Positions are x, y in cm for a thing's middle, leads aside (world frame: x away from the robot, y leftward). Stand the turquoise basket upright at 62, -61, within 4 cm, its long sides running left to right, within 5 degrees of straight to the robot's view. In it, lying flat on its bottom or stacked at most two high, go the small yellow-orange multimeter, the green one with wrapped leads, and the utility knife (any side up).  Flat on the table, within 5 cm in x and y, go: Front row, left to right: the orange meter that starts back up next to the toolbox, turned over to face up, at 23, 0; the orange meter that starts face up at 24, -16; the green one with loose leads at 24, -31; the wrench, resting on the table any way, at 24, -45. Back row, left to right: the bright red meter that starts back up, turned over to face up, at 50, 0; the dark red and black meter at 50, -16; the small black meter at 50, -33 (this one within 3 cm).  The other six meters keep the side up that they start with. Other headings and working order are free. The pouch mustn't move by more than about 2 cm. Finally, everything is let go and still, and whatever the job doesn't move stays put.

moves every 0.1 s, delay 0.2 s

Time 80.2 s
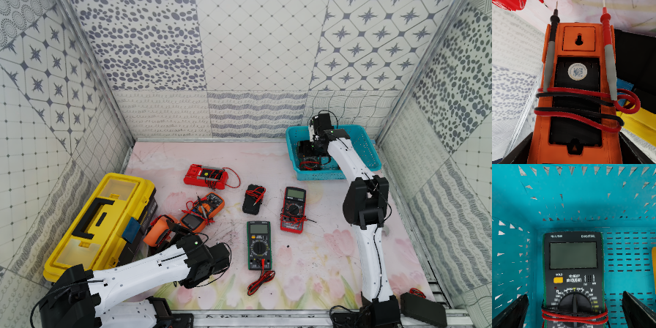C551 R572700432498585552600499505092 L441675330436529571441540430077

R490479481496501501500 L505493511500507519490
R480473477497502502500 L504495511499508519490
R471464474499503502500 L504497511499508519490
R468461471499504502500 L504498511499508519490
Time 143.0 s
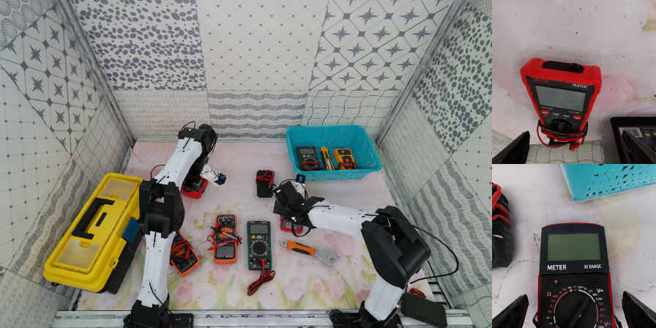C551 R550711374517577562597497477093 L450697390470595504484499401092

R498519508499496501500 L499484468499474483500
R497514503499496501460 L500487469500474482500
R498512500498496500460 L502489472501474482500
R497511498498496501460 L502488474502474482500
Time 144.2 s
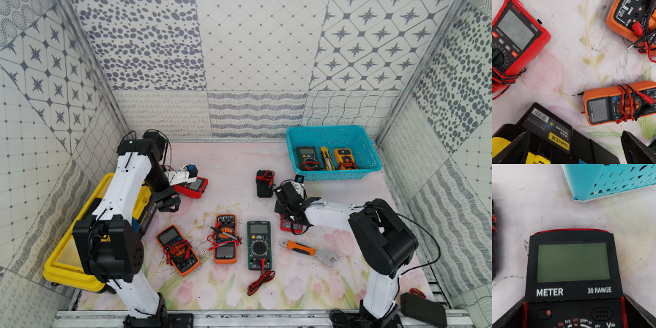C551 R550716378516576562597498477085 L442679357511599507554500416092

R487454500505498504490 L504491499509483488500
R486446500505498504490 L503493499508484489500
R487446498504498503490 L501494497508484489500
R487443499504498503490 L501490499509485491500
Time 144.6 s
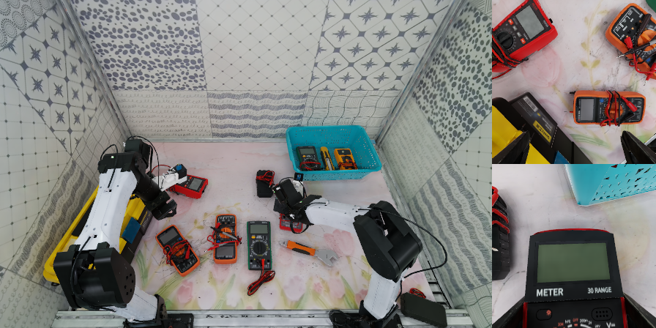C551 R548709377515577563598498479085 L441676351518597517569500427092

R488443499503498502490 L502491502508487491500
R490443500502498501490 L502493503507488492500
R493455499503498501490 L501496506506491493500
R490455499503497501490 L502497508505493494500
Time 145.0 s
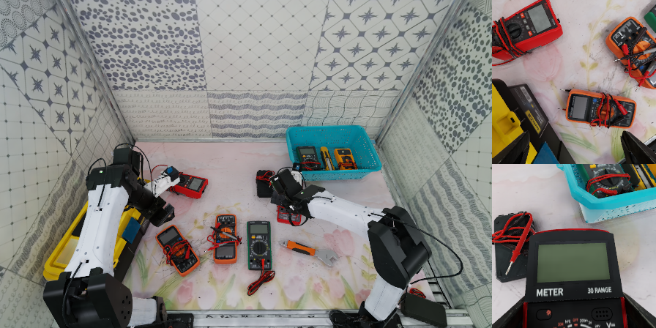C551 R544695378513576564598500481085 L440672347520594526578501437092

R487454500502496500490 L502497509505495495500
R483449503502495500490 L502497509505495495500
R473453509503492501490 L502504509504496496500
R468468510501490499490 L502510511504497496500
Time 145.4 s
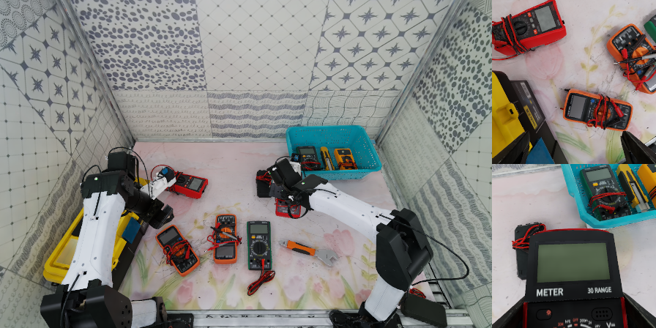C551 R540682380510575565598502482085 L439672345521593530581500442092

R470486508499490497490 L503512512503498497500
R465499509498488497490 L502507514503499497500
R461503510498487498490 L502501515504499497500
R456502514500486500490 L502499515504499497500
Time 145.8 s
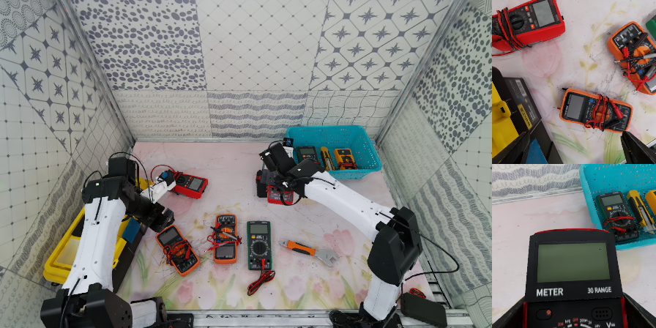C551 R532675384506574567599502489085 L439675344521593529582499443092

R452502516501486501490 L502499514504499497500
R451503517502485501490 L502499513503499497500
R450503518502485501490 L502499512503499497500
R461500513502488502490 L502500512503499497500
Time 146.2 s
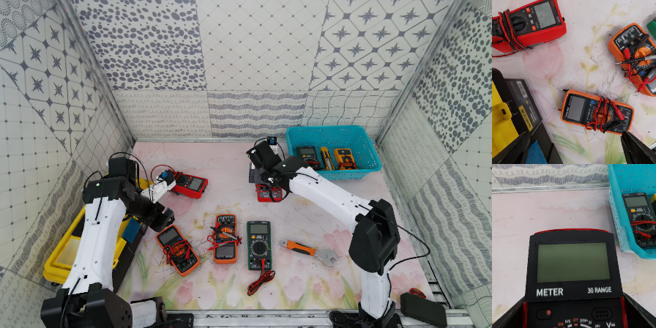C551 R520678389501575566600500499085 L439675345521593530582500443092

R461499513503488502490 L502500512503499497500
R459499513503487502490 L502500512503499497500
R452500518503486503490 L502500512503499497500
R460500512503488502490 L502500512503499497500
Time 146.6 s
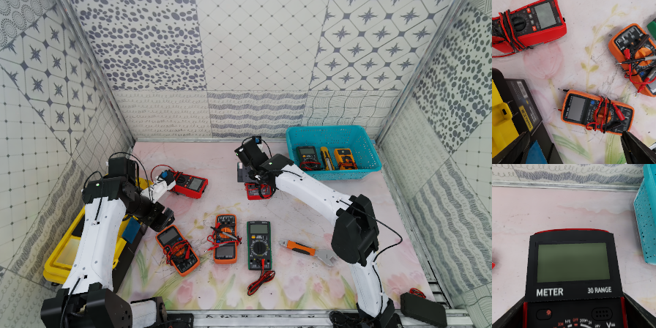C551 R511682393496575565600499507085 L439675345522593531582500443092

R462506509502487502490 L502500510502499498500
R462509509501487501490 L502501508
R456509513502487502490 L501502505
R456516513503487502490 L501502503
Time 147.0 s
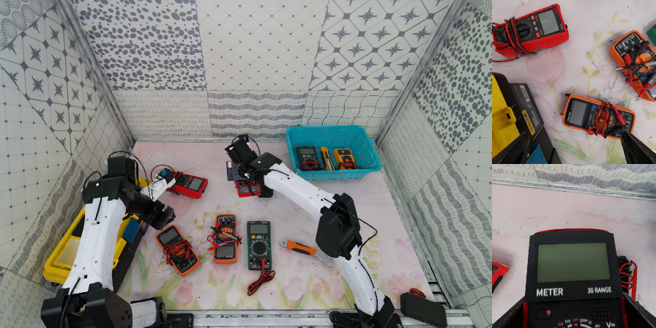C551 R500686398489575565599500517085 L440674347523591534583500444092

R460523508502487501490 L501502503
R464524506501488501490 L501502503
R465524508502489503490 L501502503
R468525508503490503490 L501502502
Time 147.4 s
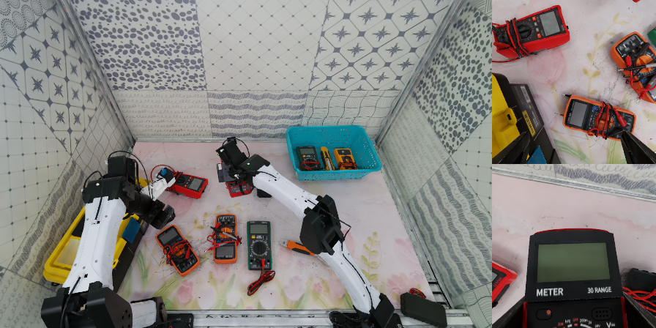C551 R490696403484575564597499525085 L440674347523591534583500444092

R475516505503491503490 L501502502
R476511505504492504490 L501502502
R476506506505493506490 L501501502
R477501506506494507490 L501501502
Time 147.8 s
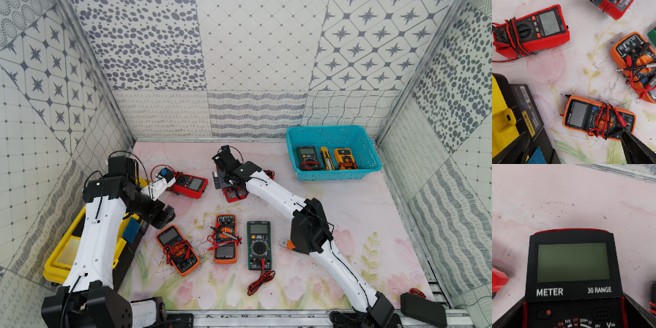C551 R487709404484578560595497530085 L440674348523591534583500444092

R479503505506495507490 L501501502
R484514500503495504490 L501501502
R488521496500495501490 L501501502
R490519494499495500490
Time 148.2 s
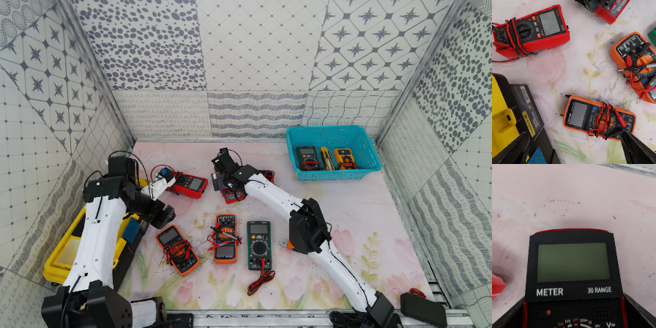C551 R485713405482577561595498531085 L440675348523591533583500444092

R490519494499495500490
R490517494499495501514
R490517494498495501509
R491516494498495500509
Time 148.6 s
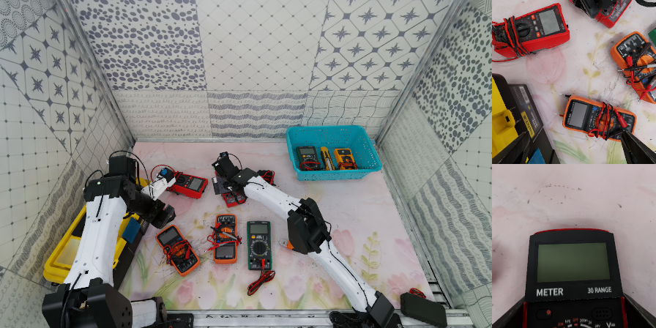C551 R485716404482577561595497531085 L440675348523592533583499444092

R492514493498495500500
R492514493498495500500
R493514493498495500500
R493515492497495499500
